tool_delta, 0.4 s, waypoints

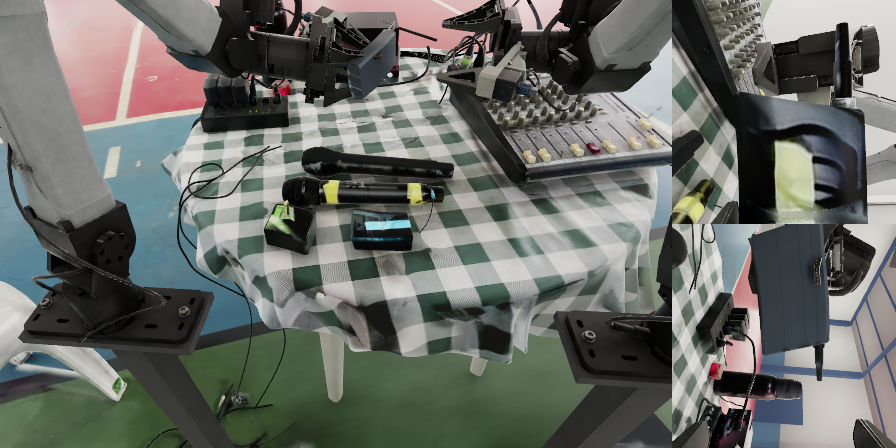R 155 227 610, -98 2 19, -3 -100 -9, 78. L 38 231 568, 98 18 -3, 16 -95 -27, 52. Camera 412, -3 68 73, 100 5 0

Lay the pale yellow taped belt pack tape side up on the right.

R516515439503471541501 L449494553515475551474
